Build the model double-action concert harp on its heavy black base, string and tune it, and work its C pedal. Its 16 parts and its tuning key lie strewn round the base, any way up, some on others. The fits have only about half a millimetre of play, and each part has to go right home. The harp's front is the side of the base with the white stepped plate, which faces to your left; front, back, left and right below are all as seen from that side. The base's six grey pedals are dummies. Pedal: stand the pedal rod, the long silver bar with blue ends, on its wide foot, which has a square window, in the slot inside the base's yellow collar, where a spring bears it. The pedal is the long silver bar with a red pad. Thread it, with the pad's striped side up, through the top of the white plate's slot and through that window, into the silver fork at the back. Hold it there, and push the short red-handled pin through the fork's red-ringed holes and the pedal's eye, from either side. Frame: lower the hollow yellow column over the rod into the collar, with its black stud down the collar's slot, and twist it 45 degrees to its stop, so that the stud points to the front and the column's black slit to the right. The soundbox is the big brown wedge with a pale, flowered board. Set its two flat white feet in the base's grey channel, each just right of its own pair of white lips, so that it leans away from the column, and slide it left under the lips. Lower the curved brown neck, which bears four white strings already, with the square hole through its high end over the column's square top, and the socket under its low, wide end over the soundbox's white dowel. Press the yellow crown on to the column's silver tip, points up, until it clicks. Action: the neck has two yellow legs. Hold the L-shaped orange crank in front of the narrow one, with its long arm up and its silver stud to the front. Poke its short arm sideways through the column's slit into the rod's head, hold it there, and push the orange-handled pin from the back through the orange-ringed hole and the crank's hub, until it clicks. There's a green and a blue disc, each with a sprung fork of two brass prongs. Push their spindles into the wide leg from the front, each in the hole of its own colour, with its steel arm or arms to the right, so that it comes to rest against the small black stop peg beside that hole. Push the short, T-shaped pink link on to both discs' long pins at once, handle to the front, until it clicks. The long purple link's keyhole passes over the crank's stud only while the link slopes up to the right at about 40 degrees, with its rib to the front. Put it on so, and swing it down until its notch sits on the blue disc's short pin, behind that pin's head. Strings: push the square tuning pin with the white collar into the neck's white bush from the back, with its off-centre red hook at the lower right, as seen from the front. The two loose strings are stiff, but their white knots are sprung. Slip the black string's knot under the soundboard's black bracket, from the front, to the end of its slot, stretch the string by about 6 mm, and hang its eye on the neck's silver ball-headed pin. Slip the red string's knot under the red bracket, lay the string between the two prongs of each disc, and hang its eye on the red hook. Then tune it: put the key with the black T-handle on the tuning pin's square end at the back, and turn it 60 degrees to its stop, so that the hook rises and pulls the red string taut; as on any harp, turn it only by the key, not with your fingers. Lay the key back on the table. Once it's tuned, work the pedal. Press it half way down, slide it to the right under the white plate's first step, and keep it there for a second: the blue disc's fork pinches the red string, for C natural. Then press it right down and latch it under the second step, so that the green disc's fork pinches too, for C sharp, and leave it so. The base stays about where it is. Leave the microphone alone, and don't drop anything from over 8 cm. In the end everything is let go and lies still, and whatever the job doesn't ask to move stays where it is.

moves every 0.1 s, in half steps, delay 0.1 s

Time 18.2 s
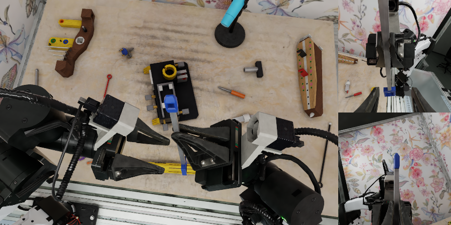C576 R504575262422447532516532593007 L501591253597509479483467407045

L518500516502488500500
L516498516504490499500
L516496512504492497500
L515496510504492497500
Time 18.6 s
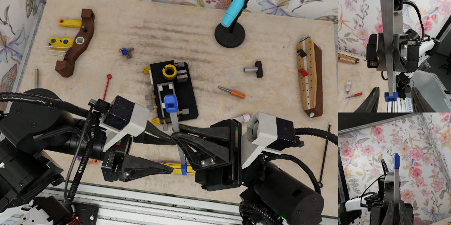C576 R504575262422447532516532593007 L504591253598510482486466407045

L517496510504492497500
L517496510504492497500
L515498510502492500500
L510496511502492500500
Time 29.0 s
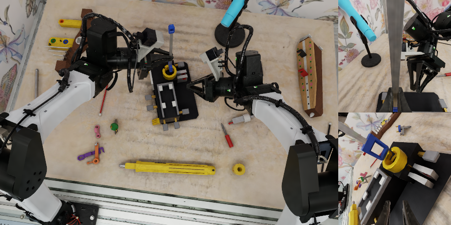C576 R517671314413545521548567556018 L503644325595526518518501402006

R499528508498492500500 L498504498
R499524506498492502500 L501498496
R497522506498492502500
R497520508500492502500
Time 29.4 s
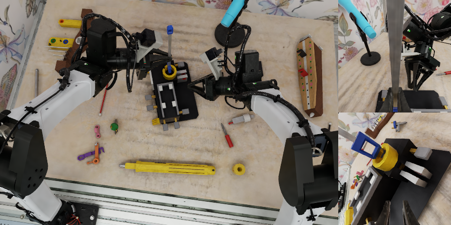C576 R518675316414546519549567556018 L503646326595526517517500401006

R499520506498492502500
R499522506498492502500
R499516504498494502500
R496512501499494504500
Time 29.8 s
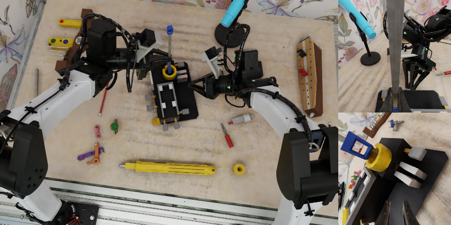C576 R519677318414547519549567556018 L503646326595526517517500401006

R494508499501494504500
R494508499501494504500
R494508499501494504500
R494508499501494504500
R494506499501494504500
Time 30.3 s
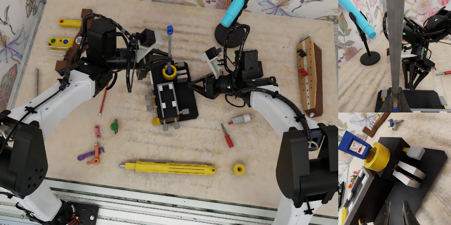C576 R519678318414547518548568556018 L502646325595527516517500401006

R496502499
hold
hold
hold
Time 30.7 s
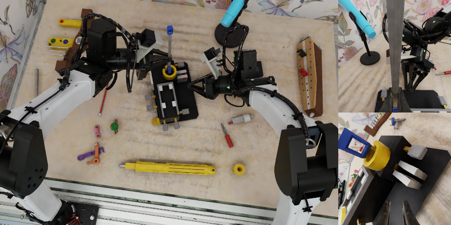C576 R518678317412546516546568557018 L502646325595527516517500401006

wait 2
L502506500500498500494
L504512497500496500494
L504520497
L500518502502492498494
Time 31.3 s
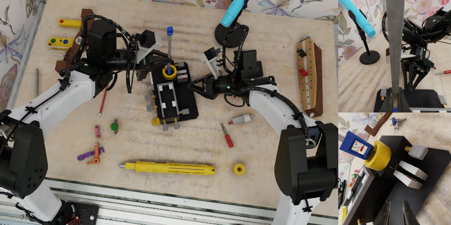C576 R518678317412545516546568557018 L502647325595527517517499402006

L503512504502494498494
L503516504
L504518501
L504522501
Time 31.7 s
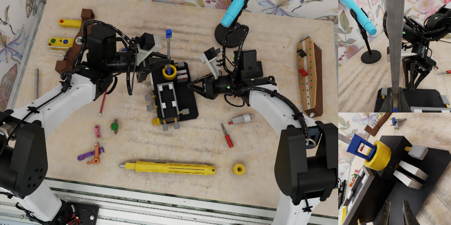C576 R518678317412545516546568557018 L502649325595526519519500402006

L504524503
L504524503
L504522503
L504520503
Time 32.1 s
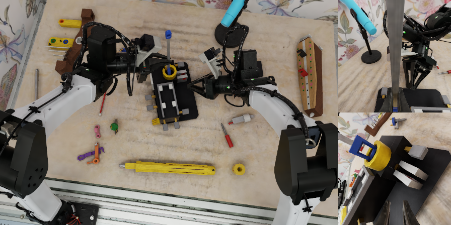C576 R518678317412545516546568557018 L502649325595526519519501402006

L504518503
L504518503
L504518503
L504516501
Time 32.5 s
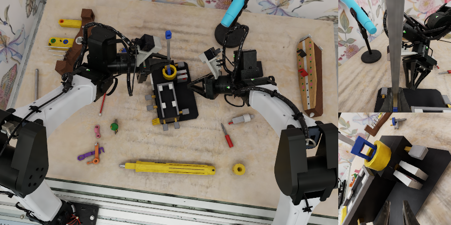C576 R518678317412545516546568557018 L502650325595526519520500402006

L504510501
L504502499
hold
hold
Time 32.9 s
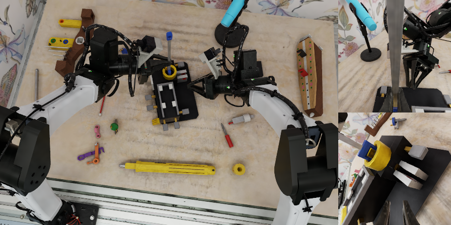C576 R518678317412545516546568557018 L502652325595526519520499402006

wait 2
L500502500
L500506500
L500508500
L500512500
L500516500
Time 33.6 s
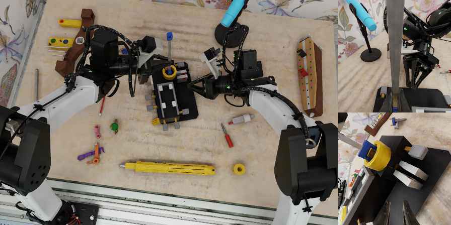C576 R518678317412545516546568557018 L502652325595526520520500402006

L500518500
L500514500
L500508500
L500506500
